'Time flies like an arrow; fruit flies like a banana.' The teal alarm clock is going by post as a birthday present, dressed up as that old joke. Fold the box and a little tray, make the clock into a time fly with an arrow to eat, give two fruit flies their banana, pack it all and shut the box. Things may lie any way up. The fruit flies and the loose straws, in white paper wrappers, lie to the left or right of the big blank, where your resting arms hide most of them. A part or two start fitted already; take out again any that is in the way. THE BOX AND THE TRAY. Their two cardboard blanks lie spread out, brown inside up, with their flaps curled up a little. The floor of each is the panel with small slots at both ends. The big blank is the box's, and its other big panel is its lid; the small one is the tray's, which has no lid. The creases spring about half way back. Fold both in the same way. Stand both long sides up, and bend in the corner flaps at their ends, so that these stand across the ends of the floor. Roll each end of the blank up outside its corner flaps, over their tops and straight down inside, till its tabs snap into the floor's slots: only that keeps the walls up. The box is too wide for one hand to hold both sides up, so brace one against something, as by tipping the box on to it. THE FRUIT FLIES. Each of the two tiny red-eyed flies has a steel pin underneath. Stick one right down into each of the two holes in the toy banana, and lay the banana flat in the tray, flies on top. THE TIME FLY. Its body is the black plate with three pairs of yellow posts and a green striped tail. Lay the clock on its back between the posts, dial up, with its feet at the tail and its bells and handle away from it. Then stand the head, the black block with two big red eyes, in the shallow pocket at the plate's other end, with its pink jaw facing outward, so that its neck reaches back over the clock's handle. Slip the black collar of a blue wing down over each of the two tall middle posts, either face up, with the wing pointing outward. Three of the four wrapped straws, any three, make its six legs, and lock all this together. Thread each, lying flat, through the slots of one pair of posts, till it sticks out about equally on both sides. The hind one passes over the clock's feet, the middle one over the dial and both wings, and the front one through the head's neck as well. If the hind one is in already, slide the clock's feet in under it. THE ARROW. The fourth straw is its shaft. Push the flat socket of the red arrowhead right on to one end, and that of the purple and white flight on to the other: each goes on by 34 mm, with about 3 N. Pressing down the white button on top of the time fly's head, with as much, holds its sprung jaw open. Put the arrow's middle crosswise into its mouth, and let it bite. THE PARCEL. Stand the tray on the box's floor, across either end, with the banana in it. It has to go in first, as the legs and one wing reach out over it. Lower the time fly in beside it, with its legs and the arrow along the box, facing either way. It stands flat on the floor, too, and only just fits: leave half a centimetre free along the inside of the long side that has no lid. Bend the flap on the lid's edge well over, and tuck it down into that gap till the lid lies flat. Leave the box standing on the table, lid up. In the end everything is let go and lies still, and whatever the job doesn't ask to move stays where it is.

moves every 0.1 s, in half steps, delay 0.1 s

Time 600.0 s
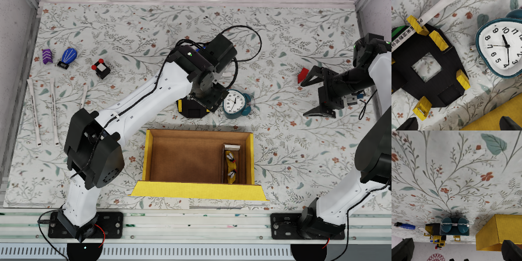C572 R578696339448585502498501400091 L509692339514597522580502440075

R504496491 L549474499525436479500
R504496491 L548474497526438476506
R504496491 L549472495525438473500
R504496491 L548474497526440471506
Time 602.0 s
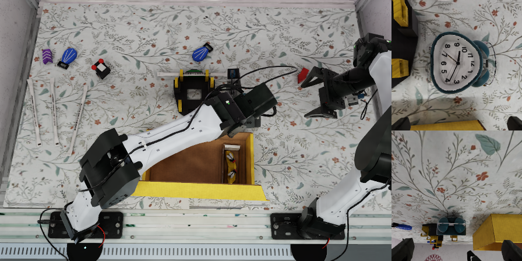C572 R578696338448586499500499400091 L528695329517588544599484495088

L499494519511492500500
L500496517511492500500
L500496517511492500500
L500496517511492500500
L500496517511492500500
L500496517511492500500
L501496515511494500500
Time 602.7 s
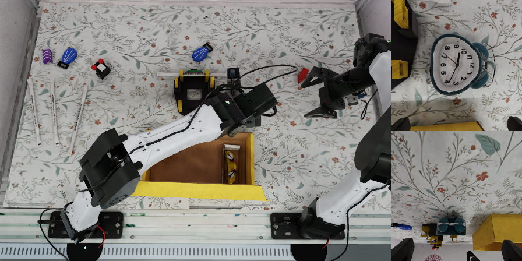C572 R578696338448586499500499400091 L528695329516587546599483496088

L502498511508496501500
L502500507
L500504504
L500504504
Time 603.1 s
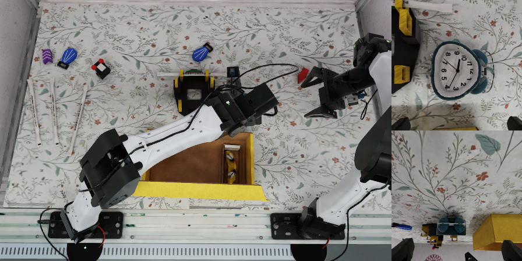C572 R578696338448586499500499400091 L528694331516586549599483498088

L501504503
L501504503
L501504503
L501504503
L501504503
L501504503
L502504501
L501504509
L501504515498502499500
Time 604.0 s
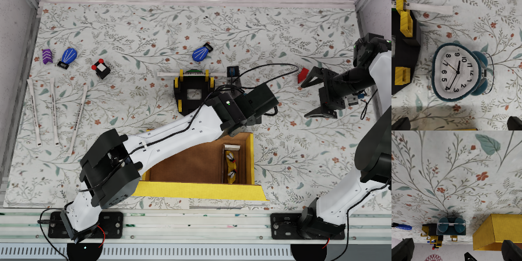C572 R578696338448586499500499400091 L528694331515585550599484498088

L501502520
L505496521497506497500
L503492525497508497500
L505492527497508497500
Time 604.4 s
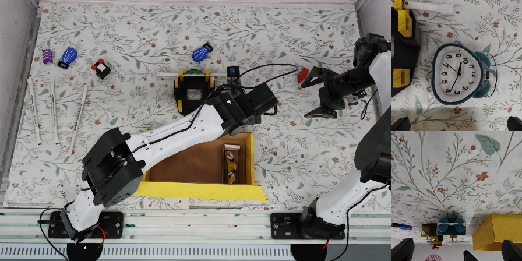C572 R578696338448586499500499400091 L528696332514586549599485498088

L505494521497508497500
L507496511497508497500
L507496505497506497500
L505496504497506497500
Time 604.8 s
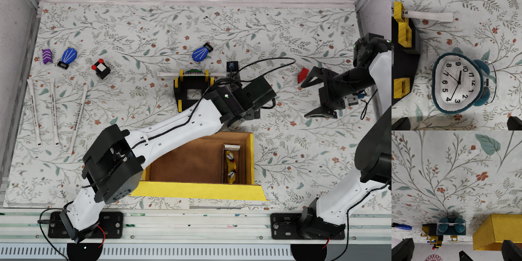C572 R578696338448586499500499400091 L528695335516586549599484497088

L505496504497506497500
L505496504497506497500
L505496504
L502496505
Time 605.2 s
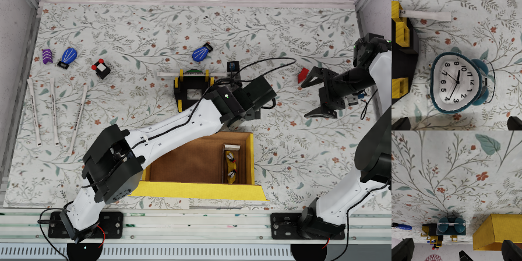C572 R578696338448586499500499400091 L528695335516586548599483496088

L502496505
L502496505
L502496505
L502496505
L502496505
L503494503
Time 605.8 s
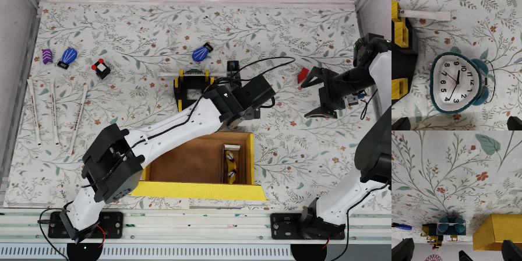C572 R578696338448586499500499400091 L528695335517586547598483495088

L504494501
L504496500
hold
hold
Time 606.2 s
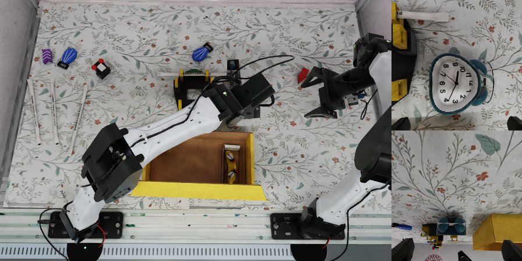C572 R578696338448586499500499400091 L528695335518586547598482494088

hold
L502512505
L504526512
L503538514
L501544515
L498542510497498501500
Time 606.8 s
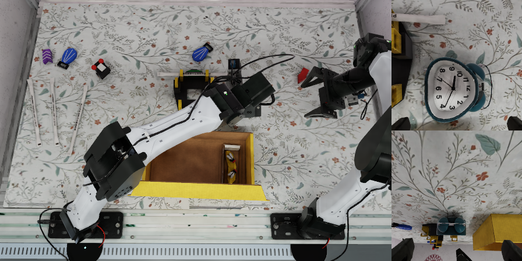C572 R578696338448586499500499400091 L530697337519586548598481494088

L494534504
L493532502
L493532502
L493536502
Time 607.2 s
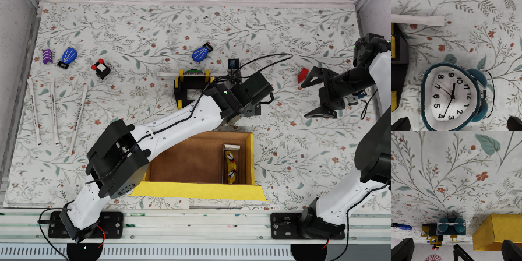C572 R578696338448586499500499400091 L530699339520585548598480495088

L493540502
L491540501497500503500
L490534498
L491526496
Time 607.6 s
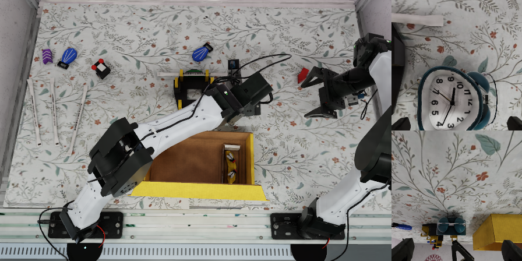C572 R578696338448586499500499400091 L531702340520585548598480495088

L493520497
L493518495
L491518495
L491520495
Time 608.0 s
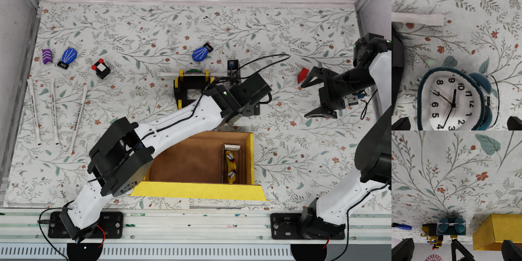C572 R578696338448586499500499400091 L531703340521585548598479495088

L491520495
L489520494
L489520494
L489520494
L489520494496500505500
L489520494496500505500
L489520494496500505500
L489520494496500505500
L489520494496500505500
L489520494496500505500
L491516495
L494508498
hold
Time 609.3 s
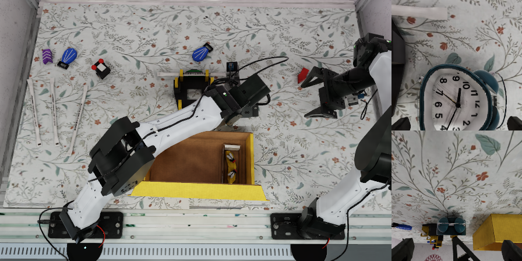C572 R578696338448586499500499400091 L530705340520586546598480495088

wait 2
L499504502
L500510504
L503514508
L505518510
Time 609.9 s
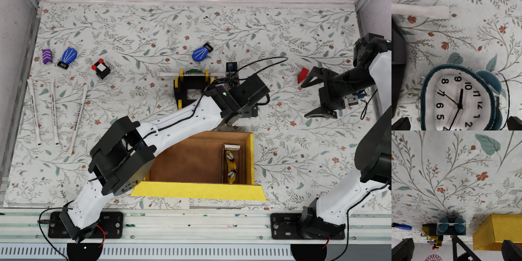C572 R578696338448586499500499400091 L530705340519587546598481495088

L505510508
L509504510
L511504511
L510504508
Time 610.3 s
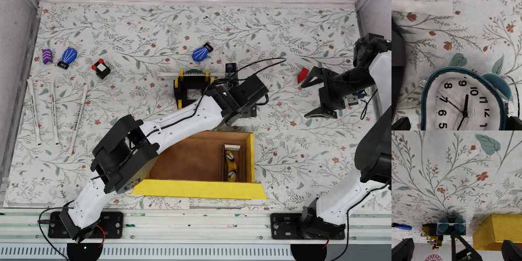C572 R578696338448586499500499400091 L529708341518587545598482495088

L510504508
L509500505
L509496505
L509496504
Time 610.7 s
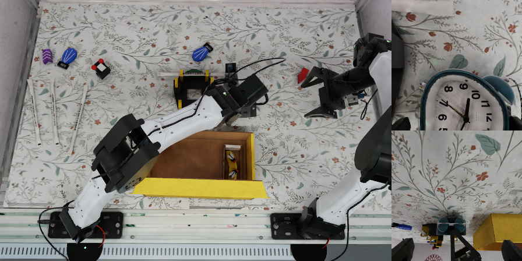C572 R578696338448586499500499400091 L529709341518587545598482495088

L509496504
L509496504
L509496504
L509496504
L509496504
L507496503
L507498503
L506496502
L506494502
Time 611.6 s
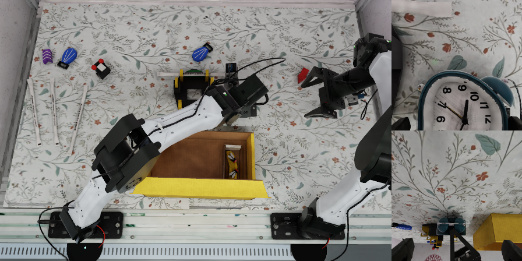C572 R578696338448586499500499400091 L530710342519587546598482495088

L506494502
L506494502
L506494502
L506494502
L506494502
L506494502
L508492501
L510488502503500497500
L508490501
L507492498
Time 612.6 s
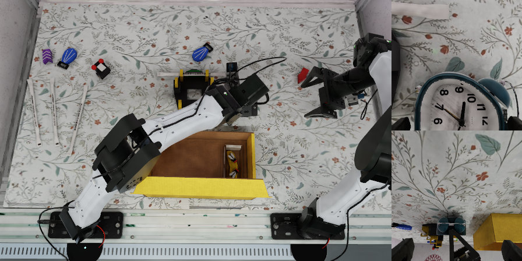C572 R578696338448586499500499400091 L530709342519587546598481495088

L503494499
L501498498
hold
hold
L497500497
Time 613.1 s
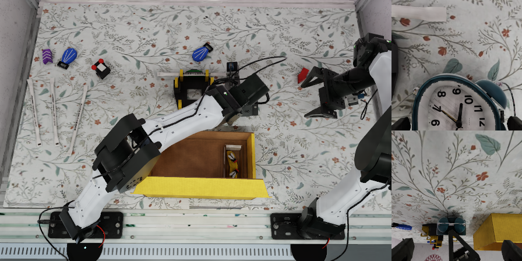C572 R578696338448586499500499400091 L531709342520586547598480495088

L495500496
L495500496
L495500496
L496500494
L495500496
L495500496
L495500496
L495500496
L496500494
L495500496
L497496497
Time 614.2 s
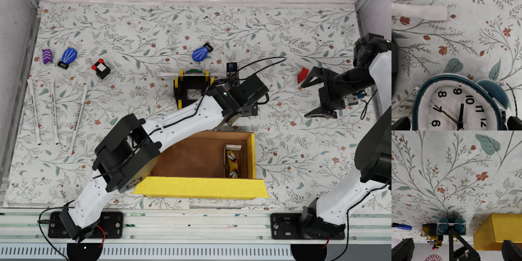C572 R578696338448586499500499400091 L531710342520586547598480495088

L499494497
L501492498
L501492498
L501488498500500500500
L501486496
L501486496
L501486496
L501488498
L500492500
L500492500
L501492498
L501492498
L501490498
L501492498
L501492498
L501492498
L501492498
L501492498
L500492500
L500492500
L500492500
L502490501
L502492501500500500491
L502490501500500500491
L502490501500500500482
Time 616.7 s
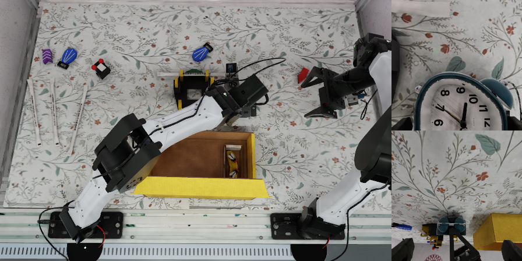C572 R578696338448586499500499400091 L530710342519587546598481495084

L502492501500500500482
L502492501500500500482
L502492501501500498482
L504492501503500499491
